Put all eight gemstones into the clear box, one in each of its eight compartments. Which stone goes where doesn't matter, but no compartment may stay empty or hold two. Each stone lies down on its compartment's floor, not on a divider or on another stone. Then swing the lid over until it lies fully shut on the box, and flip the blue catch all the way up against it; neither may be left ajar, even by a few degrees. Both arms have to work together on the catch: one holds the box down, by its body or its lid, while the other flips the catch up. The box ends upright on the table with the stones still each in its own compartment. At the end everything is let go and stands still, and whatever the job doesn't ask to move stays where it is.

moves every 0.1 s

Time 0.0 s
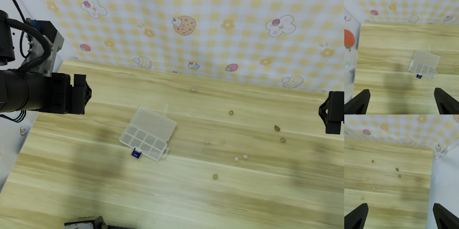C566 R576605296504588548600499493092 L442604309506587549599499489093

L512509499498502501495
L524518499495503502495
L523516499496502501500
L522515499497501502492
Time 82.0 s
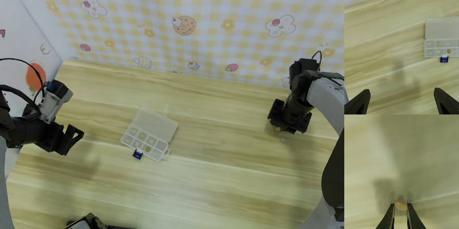C566 R573679316499600499588500453016 L427641304523588541588499453092

R500499500500500500491
R500500500500500500495
hold
hold
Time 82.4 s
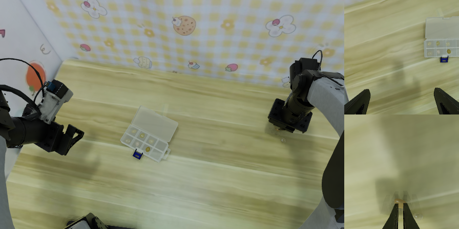C566 R573678316500600500588500453009 L427641304523588541588499453092

hold
R499485500
R499469499
R498447503
R499428513507500499500
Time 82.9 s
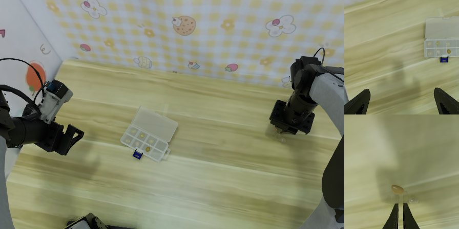C566 R572672312498600490588497454009 L427641304523588541588499453092

R485436516510501499500
R471452513511500499500
R459468506508501499500
R456477501506502500500
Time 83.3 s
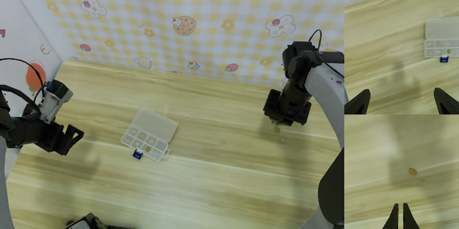C566 R563662314499600495590499457009 L427641304523588541588499453092

R457480499506504500500
R457483495505505501500
R470486494504505501500
R469488494504505501500
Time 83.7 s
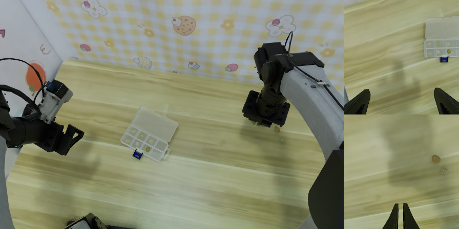C566 R551661313500600496590498457009 L427641304523588541588499453092

R465487495504505501500
R456487495504504502500
R469486497505504502500
R469487497505505502500
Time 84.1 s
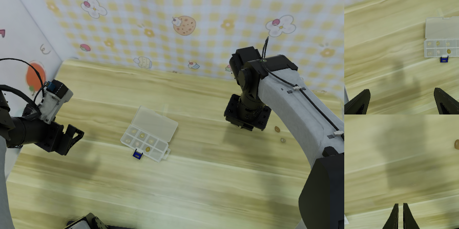C566 R540661311500600496590498457009 L427641304523588541588499453092

R465487497505505502500
R456487496505504502500
R467487498505504502500
R468487501505505503500
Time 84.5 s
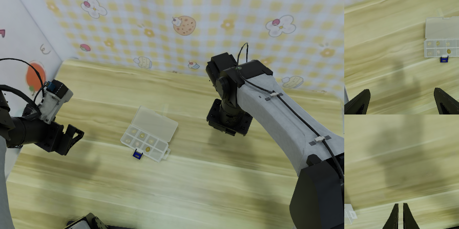C566 R529661307501600496590498457009 L427641304523588541588499453092

R464487502505505503500
R454487502505504503500
R464488504504504503500
R465492503503504503500
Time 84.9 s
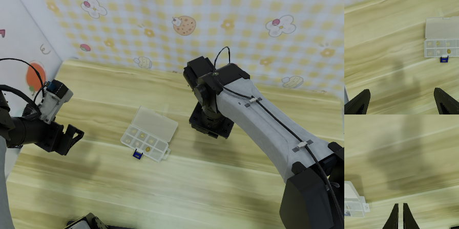C566 R518660306500600499590500456009 L427641304523588541588499453092

R462493501502504502500
R454492500503504502500
R465492500502504502500
R467492499502505502500
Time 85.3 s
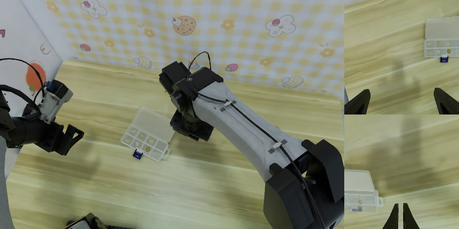C566 R506660305499600500590501456009 L427641304523588541588499453092

R463491499502504502500
R455492499502504502500
R465492499502503502500
R467495499502504502500
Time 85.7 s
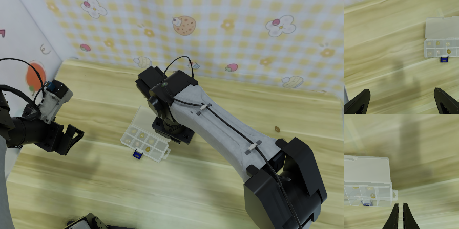C566 R495660304499600501590501456009 L427641304523588541588499453092

R465496499502504502500
R461497498502504502500
R469505497501503502500
R479509500501503502500
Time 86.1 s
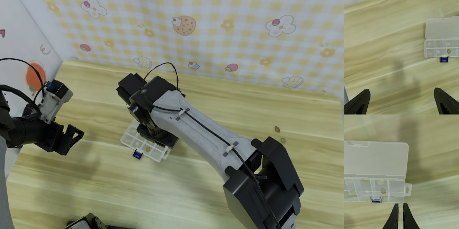C566 R485663302499600500589501455009 L427641304523588541588499453092

R486510502501504502500
R489505502502503502500
R492505499
R495507498
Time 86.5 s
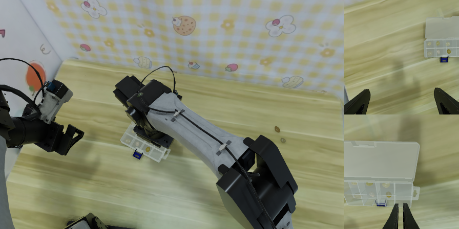C566 R483665303497600502589504454009 L427641304523588541588499453092

R498510497
R499510497
R499510497
R499510497
